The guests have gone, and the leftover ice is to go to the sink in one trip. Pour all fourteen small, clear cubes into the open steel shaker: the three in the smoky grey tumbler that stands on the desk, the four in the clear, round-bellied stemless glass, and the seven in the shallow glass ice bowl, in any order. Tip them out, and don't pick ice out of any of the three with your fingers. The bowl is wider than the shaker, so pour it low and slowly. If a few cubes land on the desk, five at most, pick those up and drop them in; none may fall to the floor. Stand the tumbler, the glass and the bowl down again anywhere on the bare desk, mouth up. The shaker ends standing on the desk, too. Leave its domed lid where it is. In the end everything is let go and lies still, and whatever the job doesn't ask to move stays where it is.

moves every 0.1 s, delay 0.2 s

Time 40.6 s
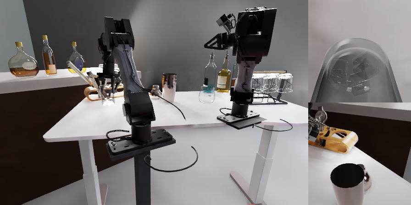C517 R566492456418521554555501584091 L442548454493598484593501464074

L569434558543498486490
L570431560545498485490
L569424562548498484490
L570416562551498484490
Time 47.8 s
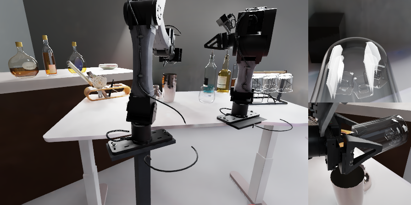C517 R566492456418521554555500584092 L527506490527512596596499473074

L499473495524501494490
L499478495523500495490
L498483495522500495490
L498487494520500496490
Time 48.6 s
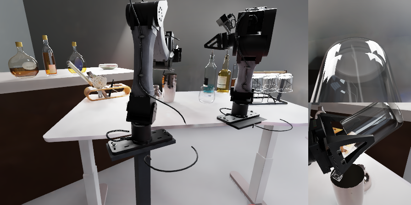C517 R566492456418521554555500584092 L526499486527481594596499472074

L497495493515499497490
L498499496511499498490
L498502499507499499490
L499503500505499500490
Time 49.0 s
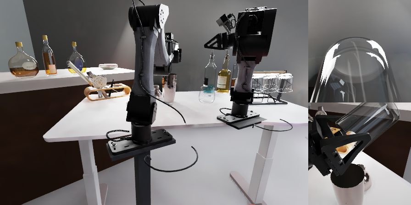C517 R566492456418521554555500584092 L526498484527469591596499472074

L499504500504499500490
L499505501504499500490
L499506501503499500490
L499506501503499500490
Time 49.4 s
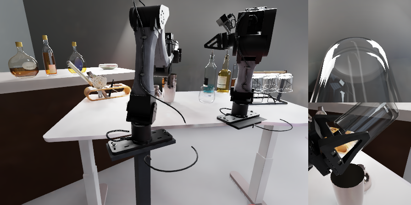C517 R566492456418521554555500584092 L526497484527467590596499472074

L499506501503499500490
L499506501503499500490
L499506501503499500490
L499507501
L499507501
L499506501
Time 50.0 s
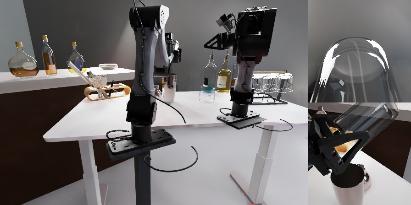C517 R566492456418521554555500584092 L526497484526466590596499472074

L498502500
L498500500503499500490
L499500500503499500490
hold
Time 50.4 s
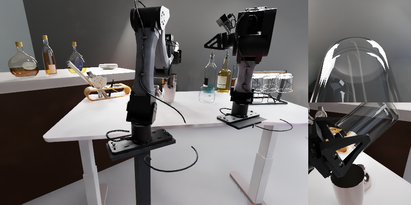C517 R566492456418521554555500584092 L526498484527466590596500472074

hold
L499495502501499500490
L499489503498499500490
L499485507490500503490
L500480511483501505490
L488475511475502508490
L476477509469502509490
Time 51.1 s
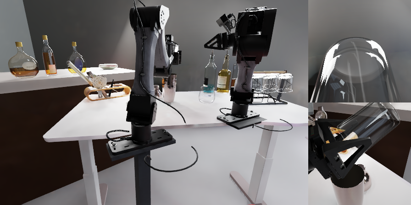C517 R566492456418521554555500584092 L526500485527474593596500472074

L455500502460502512490
L443525494453504514490
L436557485446506514490
L436576476441508513490
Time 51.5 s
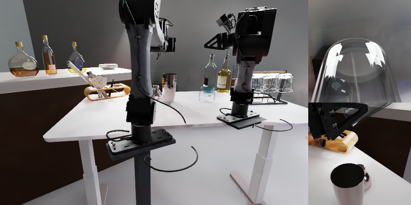C517 R566492456418521554555500584092 L515489488525498597597501475074

L441578461441511511490
L447574452443512509490
L450573442444512508490
L450571435444511507490
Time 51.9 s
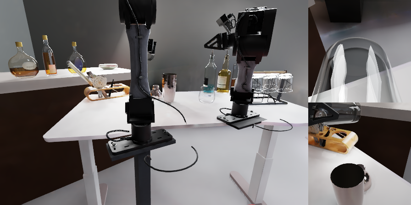C517 R566492456418521554555500584092 L488503485518548586597503477074

L452566428445511506490
L453560424446510505490
L453555420446510505490
L453550417446509505490
